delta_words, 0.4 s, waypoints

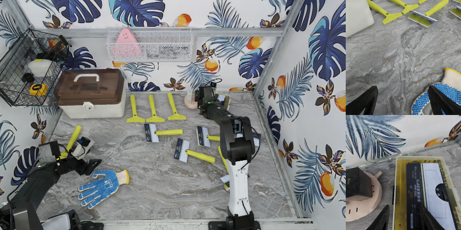R 204 808 734, 27 62 73, 95 -4 -32, 46. L -345 795 405, 48 62 62, 79 0 -61, 77. Camera 883, 0 78 63, 100 0 0

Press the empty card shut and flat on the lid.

R down 7 away 3 tipleft 1 open 1 L right 59 down 5 near 34 tipnear 1 cw 10 tipright 2 open 1
